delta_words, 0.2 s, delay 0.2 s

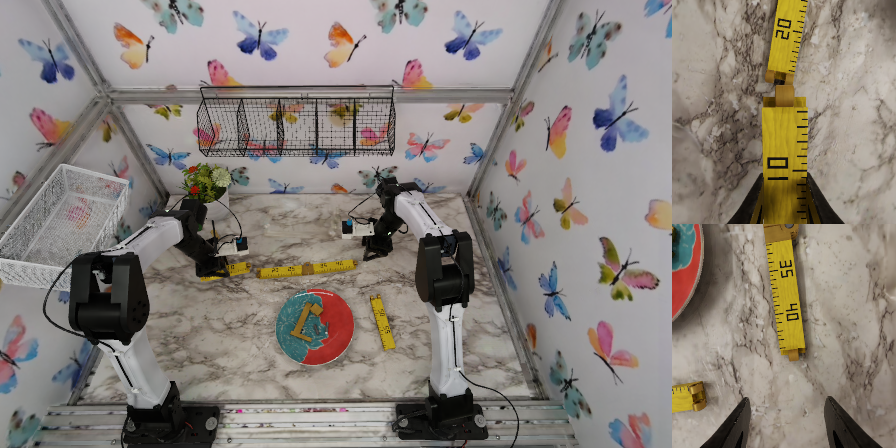R 89 797 550, -40 91 -5, -1 5 100, 54. L -316 806 490, 29 95 8, 28 0 -96, 30. Camera 884, 0 77 63, 100 0 0

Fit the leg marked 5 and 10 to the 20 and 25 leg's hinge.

R right 0 open 1 L left 8 down 37 away 23 cw 11 tipright 4 close 7
